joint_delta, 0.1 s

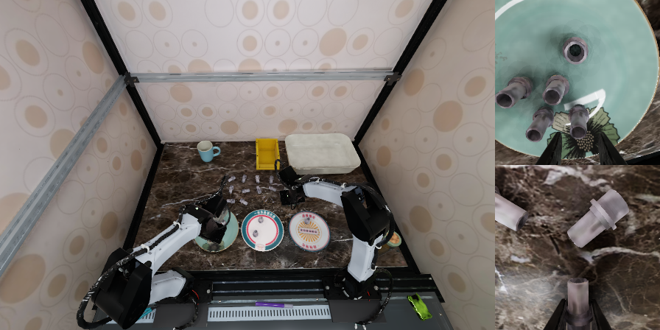R joints 31 112 70 -34 6 20, 358 -123 15, 27 3 -96, 15 -99 1, 22. L joints -29 72 41 -50 -1 -6, 188 199 60, 14 -7 -99, -39 -92 1, 33. Camera -107 76 877, 62 -1 -78, -2 -100 0

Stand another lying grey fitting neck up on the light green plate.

R512446485549511468493 L504418485492515495501
